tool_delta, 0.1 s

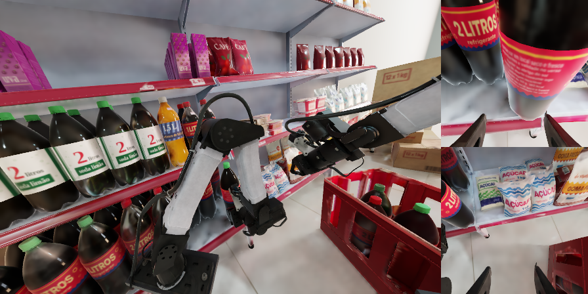R 251 271 419, -17 69 70, 96 -2 26, 44. L -14 434 445, -38 40 84, 91 1 41, 60. Camera 590, -5 30 95, 98 18 0

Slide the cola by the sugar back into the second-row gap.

R447574486488500510501 L441522533500504500499
